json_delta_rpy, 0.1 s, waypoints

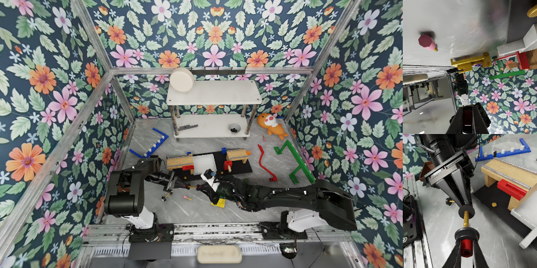R 161 72 148, 34 81 -48, 85 -49 -22, 14. L 194 163 98, -12 -86 -49, 94 -26 23, 13. Camera -125 84 908, 63 -1 -78, -2 -100 0

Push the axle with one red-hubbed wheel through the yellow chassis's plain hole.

{"right": {"position": {"x": 1.9, "y": 0.2, "z": 1.6}, "rotation": {"roll": 0.1, "pitch": -0.4, "yaw": -0.6}, "grip": 0.00}, "left": {"position": {"x": 6.9, "y": 7.6, "z": -0.7}, "rotation": {"roll": 0.5, "pitch": 0.1, "yaw": -0.1}, "grip": 0.00}}
